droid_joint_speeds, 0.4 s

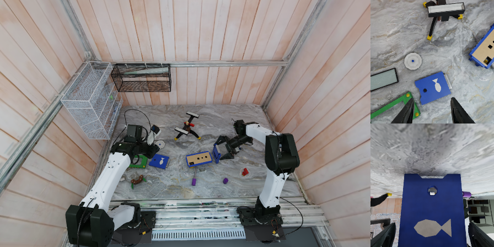R joints 6 113 75 -58 -50 82, 320 -141 75, -15 76 -63, -98 -19 0, 91. L joints -8 68 58 -45 16 22, 299 213 177, 49 -35 -79, -58 -82 0, 47. Camera -117 59 880, 63 -1 -78, -2 -100 0

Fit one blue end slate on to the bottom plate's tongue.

[-0.02, 0.00, 0.02, -0.04, 0.00, -0.02, 0.00, -0.14, 0.05, -0.10, 0.15, 0.08, 0.11, 0.40]
